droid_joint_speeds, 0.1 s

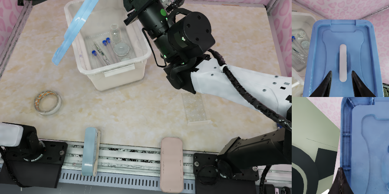R joints 48 83 51 64 2 105, 293 15 445, 58 62 53, 15 56 -82, 1. L joints -2 78 96 -62 50 -29, 308 161 391, 42 -79 -46, -15 -55 82, 42. Camera -100 -60 700, 43 3 -90, 8 -100 0

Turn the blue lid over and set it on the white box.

[0.00, 0.00, 0.00, 0.00, 0.00, 0.00, 1.00, -0.25, -0.16, -0.32, 0.82, -0.35, -0.51, 0.56]
